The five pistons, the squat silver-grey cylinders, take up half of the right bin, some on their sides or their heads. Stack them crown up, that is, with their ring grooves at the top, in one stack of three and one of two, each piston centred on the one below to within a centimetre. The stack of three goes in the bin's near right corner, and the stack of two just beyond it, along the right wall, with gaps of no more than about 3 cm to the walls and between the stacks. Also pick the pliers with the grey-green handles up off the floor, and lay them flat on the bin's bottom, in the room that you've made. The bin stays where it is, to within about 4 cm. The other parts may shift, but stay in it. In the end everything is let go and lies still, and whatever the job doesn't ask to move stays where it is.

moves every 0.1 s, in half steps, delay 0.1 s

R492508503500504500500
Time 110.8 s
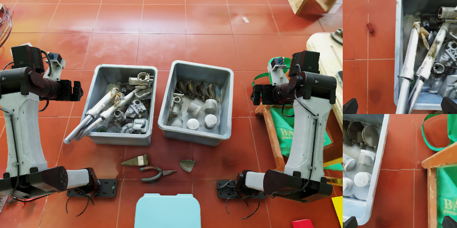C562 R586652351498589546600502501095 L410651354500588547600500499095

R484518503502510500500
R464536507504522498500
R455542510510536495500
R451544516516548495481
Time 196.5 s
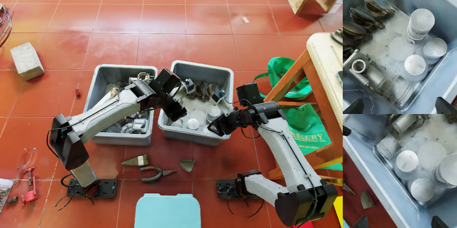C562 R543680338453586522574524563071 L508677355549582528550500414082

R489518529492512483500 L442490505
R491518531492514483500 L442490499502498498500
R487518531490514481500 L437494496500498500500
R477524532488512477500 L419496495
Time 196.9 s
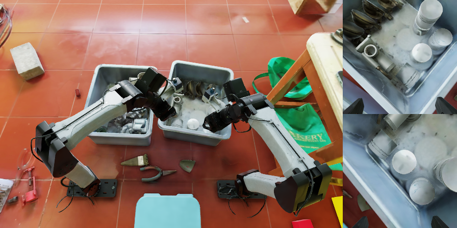C562 R540684341462591518578521558071 L497675354548582530554500416082

R475536532481514470500 L417490495500496500500
R475544532477516466500 L423490495
R473548533473518462500 L453498494
R477552530472518460500 L480506498
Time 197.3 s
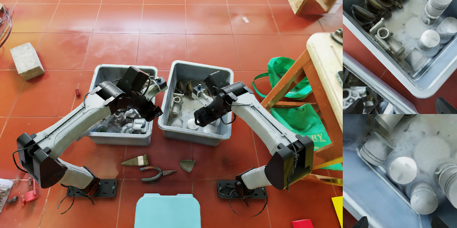C562 R532690347477597507583516553071 L484672353546582533557500418082

R491536515481514470500 L498510502
R499534508481514472500 L502512504
R502530504484512473500 L503510506
R497532508482510474500 L503510508
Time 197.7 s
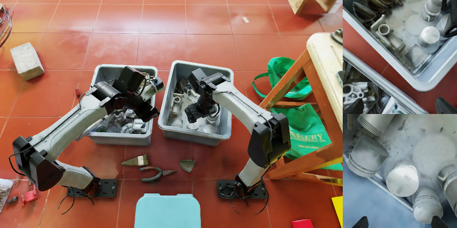C562 R529695351489599498588511547071 L483672353547583532556500417082

R498532502484508477500 L503510508
R508528495488506481500 L503510508
R509522493491506485500 L503510508
R509520493493504487500 L501510508
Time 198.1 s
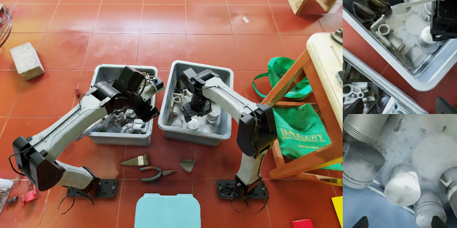C562 R527700352495600493590507544071 L483672353547583531556500417082

R506522495493502487500 L501508508
R506524495493502489500 L503504510
R506524497493502489500 L505502508
R506522497495502488500 L505502510
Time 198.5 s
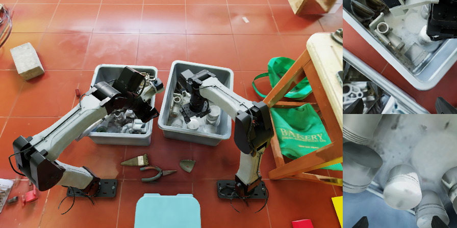C562 R527703352498599489590506542071 L483673352547583530555499417082

R508516497497502490500 L505502510
R508510497497500492500 L505502510
R508506497499500492500 L505502510
R508506497497500492500 L505502510
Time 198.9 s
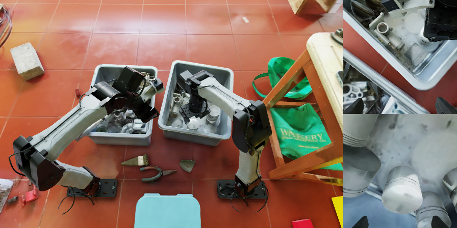C562 R527704352500599489591505542071 L483673352547583530555499417082

R508506497497500492500 L505502508
R508506495497500492500 L503504506
R508508495497500492500 L502504504
R509508493497500492500 L500504504
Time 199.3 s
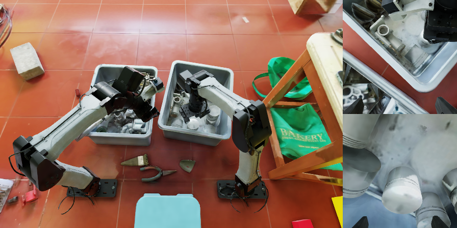C562 R526703353499599489591505541071 L483673353548582531555500417082

R509508493497500492500 L500504504
R509508493497500492500 L500504504
R509508493497498492500 L502504504
R507508493497498492500 L502504502
R509508493497498492500 L502504502
R507508493497498492500 L502504502
R510508495497500492500
R510508495497500492500 L502504502
R510508495497500492500
R510508495497500492500
R509508493497500492500
R507508493497498494500
